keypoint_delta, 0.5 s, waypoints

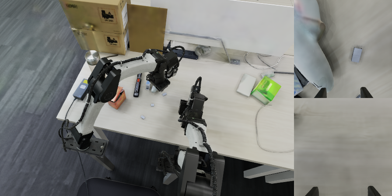R 212 779 421, 14 66 74, 98 0 -19, 57. L 66 785 521, 11 99 11, 62 2 -79, 39. Camera 855, 0 86 50, 100 0 0

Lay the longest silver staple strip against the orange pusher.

R499500500497500502506500499 L503528488522491515554493501
